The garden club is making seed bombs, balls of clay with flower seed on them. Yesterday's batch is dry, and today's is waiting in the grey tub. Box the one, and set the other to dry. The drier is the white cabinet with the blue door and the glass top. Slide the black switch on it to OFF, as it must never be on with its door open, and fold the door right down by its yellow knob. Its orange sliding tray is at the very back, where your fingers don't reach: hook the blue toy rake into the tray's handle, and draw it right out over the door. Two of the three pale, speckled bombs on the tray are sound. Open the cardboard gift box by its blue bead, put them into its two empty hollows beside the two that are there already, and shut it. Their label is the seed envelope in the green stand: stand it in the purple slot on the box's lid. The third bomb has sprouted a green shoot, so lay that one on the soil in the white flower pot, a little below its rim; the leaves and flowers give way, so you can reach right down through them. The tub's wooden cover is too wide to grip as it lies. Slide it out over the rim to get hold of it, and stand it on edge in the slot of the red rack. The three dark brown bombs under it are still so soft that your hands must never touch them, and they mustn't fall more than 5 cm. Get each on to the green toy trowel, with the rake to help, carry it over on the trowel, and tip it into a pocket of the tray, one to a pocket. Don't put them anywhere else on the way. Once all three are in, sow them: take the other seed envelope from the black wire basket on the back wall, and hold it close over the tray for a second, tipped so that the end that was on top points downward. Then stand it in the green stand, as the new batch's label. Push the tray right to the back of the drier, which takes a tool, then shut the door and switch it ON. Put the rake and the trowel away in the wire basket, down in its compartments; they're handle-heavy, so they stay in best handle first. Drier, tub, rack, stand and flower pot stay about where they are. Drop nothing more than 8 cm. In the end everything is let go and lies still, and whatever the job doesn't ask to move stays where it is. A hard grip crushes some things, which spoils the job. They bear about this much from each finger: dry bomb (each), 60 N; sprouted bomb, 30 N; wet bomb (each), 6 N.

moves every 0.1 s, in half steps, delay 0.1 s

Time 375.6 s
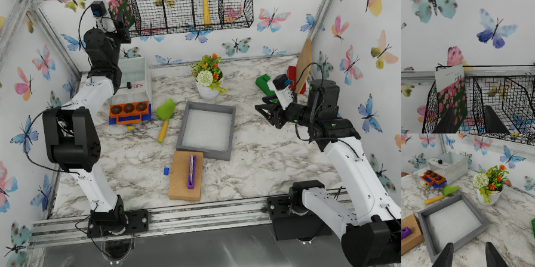C560 R544653368432540561567503574039 L430617435502477597600498497037

R482474496511488507500 L496496502
R482474496511488507500 L496496502
R482476496511488507500 L496496502
R482476496509488507500 L496498502
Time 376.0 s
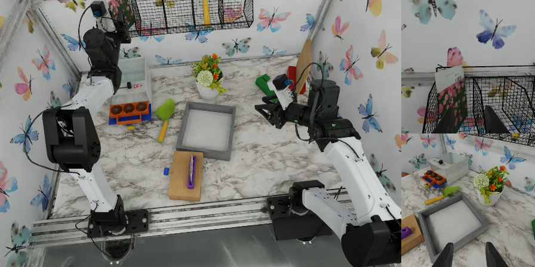C560 R544653368431540561567503574039 L430617435502477597600499497037

R482476496509488507500
R482476496509488507500
R482476496509488507500
R482476496509488507500
R482476496509488507500
R482476496509488507500
R484480497509490507500
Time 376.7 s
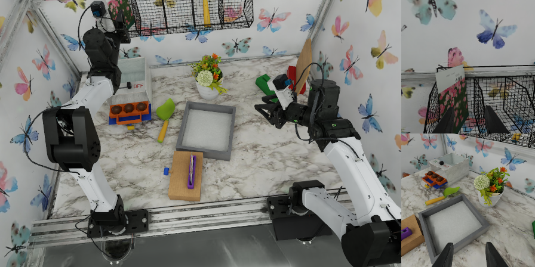C560 R543652368430539560566502575039 L429617435502477597600500497037

R488484497506492505500
R494490499504496502500
R496496500
R498496500
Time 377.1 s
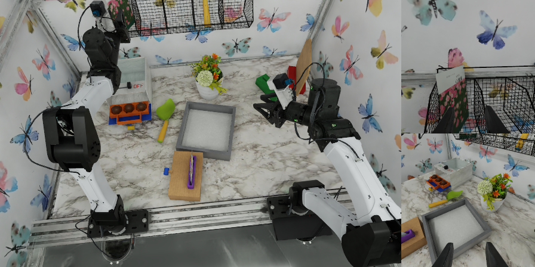C560 R542650367428535559564501577039 L429617435502476597600500498036

R498496500
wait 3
L499502510499516494500
L498504518499532490500
L486506525497538488500
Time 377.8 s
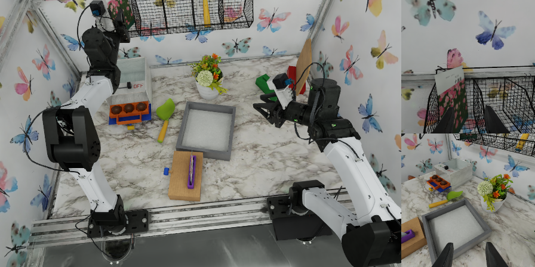C560 R542650367427535559563501577039 L429616436505476597600500495036

L481512526495540486500
L482510524495540486500
L486510523496542484500
L484510525494542483500
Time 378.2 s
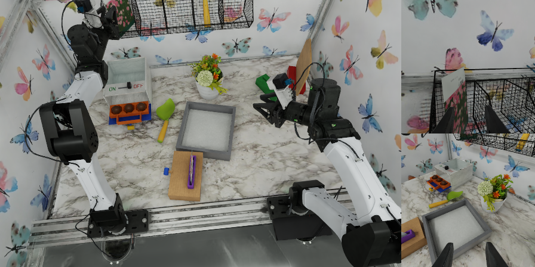C560 R542650367427535559563501577039 L422617441519475595598495479036

L479510526494540483500
L477512532492536483500
L475514536492532483500
L484514541491524487500
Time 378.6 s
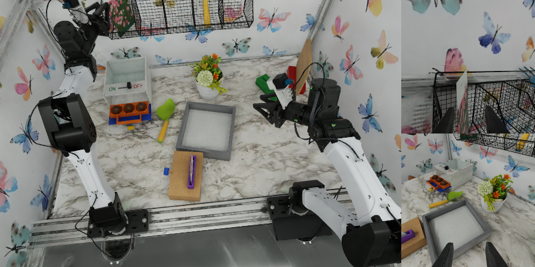C560 R542650367427535559563501577039 L415617446532473591593489464036

L492514543489516489500
L506514543487510491500
L512512539487504493500
L517516538487502493500
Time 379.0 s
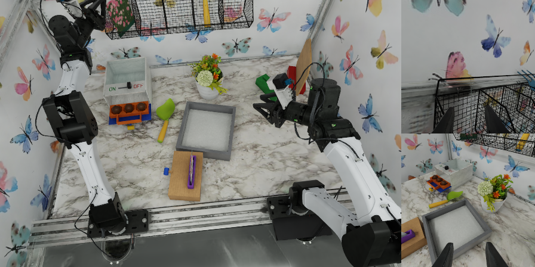C560 R542650367427535559563501577039 L413615452538471588590488457036

L515520536485500493500
L517526534485500493500
L519520534489500493500
L521510534493500493500
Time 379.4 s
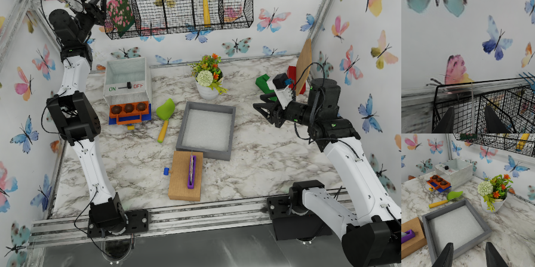C560 R542650367427535559563501577039 L414613456539471588589488456036

L515510530495500493500
L510516521491500493500
L506524517489498493500
L503524514488498495500
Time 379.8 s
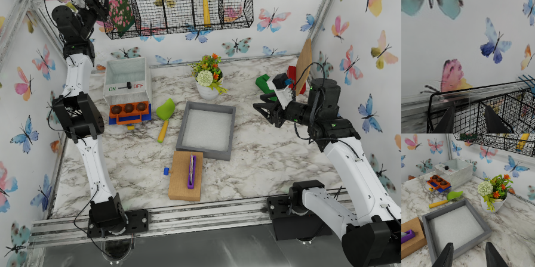C560 R542650367427535559563501577039 L416612458540470587589489455036

L503522512488498495500
L505522513491498493500
L503522512490498495500
L503520512490498495500
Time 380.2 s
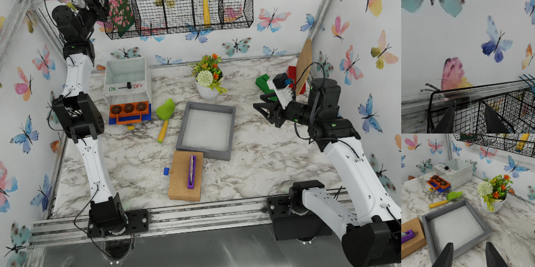C560 R542650367427535559563501577039 L416612458540471587589488456036

L505520511490498495500
L505520511490498495500
L505518511492498495500
L505520511492498495500
L505518511492498495500
L505520511492498495500
L505520511492498495500
L505520511492498495500
L505520511492498495500
L505520511492498495500
L503520510492500495500
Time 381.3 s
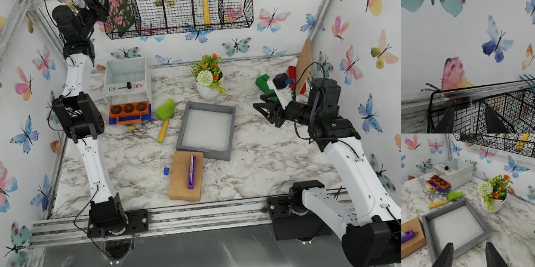C560 R542650367427535559563501577039 L416612458539471587589488456036

L503520510492500495500
L499518508492500495500
L497516508492500497500
L499516506494500497500
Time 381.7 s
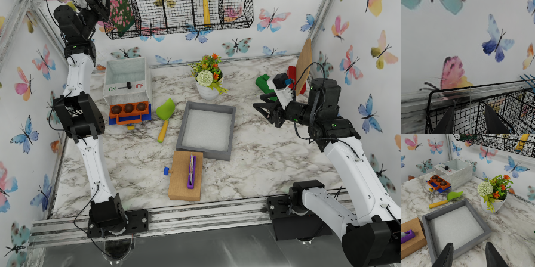C560 R542650367427535559563501577039 L416613459539471588589487456036

L499514506494500497500
L500512504
L500512504
L500512504496500498463
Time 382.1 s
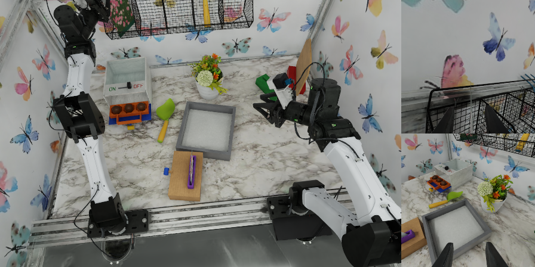C560 R542650367427535559563501577039 L416613459538472588589486457036

L500512504496500498463
L500512504496500498486
L500512504
L500512504
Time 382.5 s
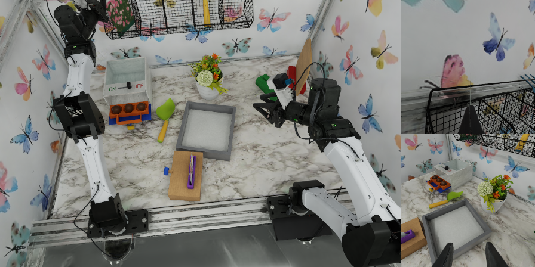C560 R542650367427535559563501577039 L416613459538472588589486457000

L500512504
L500512504
L500512504
L500512504
L500510504
L501492494498500498500
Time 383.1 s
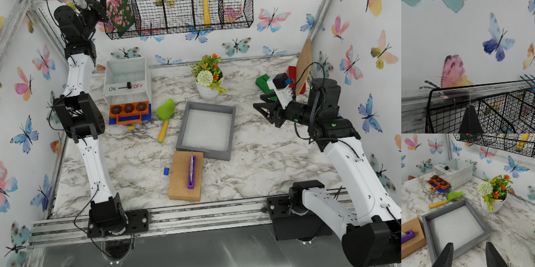C560 R542650367427535559563501577039 L416613459538471588589486456000

L503474486500500498500
L504456476502500500500
L507440467506500501500
L510420453510502501500
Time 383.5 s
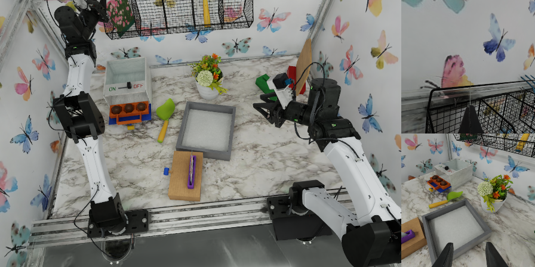C560 R542650367427535559563501577039 L416613459538471588589485457000

L512402441514502501500
L515382427520504504500
L518368417524506504500
L519362401528506507500
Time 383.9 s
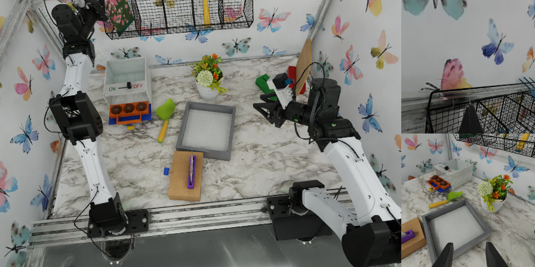C560 R542650367427535559563501577039 L416609455536471589590485458000

L520366389529506507500
L522386369526506506500
L524398354522506504500
L524418346510508501500
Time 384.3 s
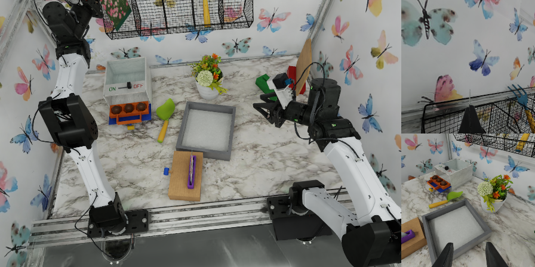C560 R542650367427535559563501577039 L419600444536467587590487458000

L524422346508508499500
L518450351489510489500
L511480356470514479500
L507512378449516467500
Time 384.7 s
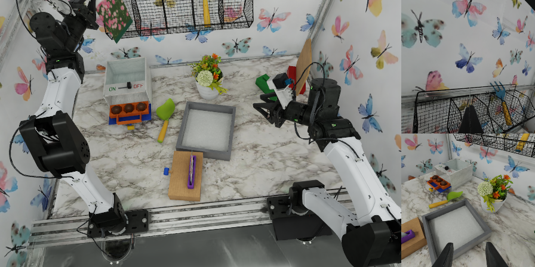C560 R542650367427535559563501577039 L422596423538471588588481456000

L505532398435518460500
L506546416430518455500
L505560428426518451500
L504566432426514449500
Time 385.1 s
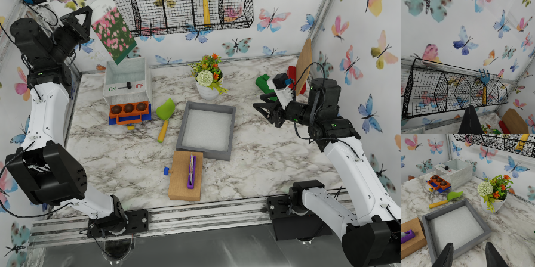C560 R542650367427535559563501577039 L422599407539490592580454461000

L507562430428512449500
L508554430431512447500
L508546430435510448500
L510536433439508448500
